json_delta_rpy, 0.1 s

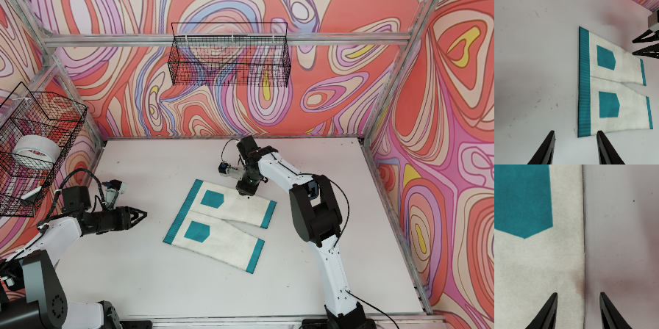R 456 -47 46, 20 27 -94, 93 -35 10, 39. L 314 283 109, 52 -57 -64, -25 -81 53, 40. Camera -123 -55 887, 63 0 -77, -1 -100 0

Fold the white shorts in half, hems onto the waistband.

{"right": {"position": {"x": -0.1, "y": -0.2, "z": -1.7}}, "left": {"grip": 0.44}}
